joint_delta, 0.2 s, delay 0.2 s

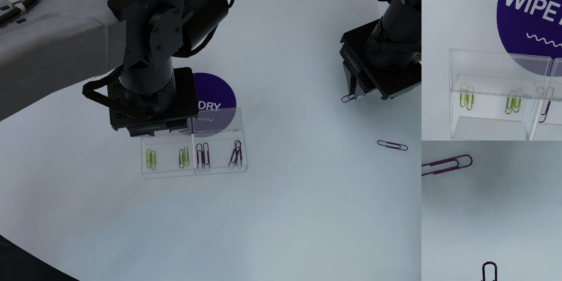R joints 16 104 80 -67 0 83, 312 -216 79, -2 0 -100, -92 -38 2, 9. L joints -42 108 88 -70 0 -50, 262 77 93, 0 2 -100, 13 -99 -2, 24. Camera 55 18 567, 36 -2 -93, -4 -100 0

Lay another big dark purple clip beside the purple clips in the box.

R625491541455502563495 L584506531477505421499
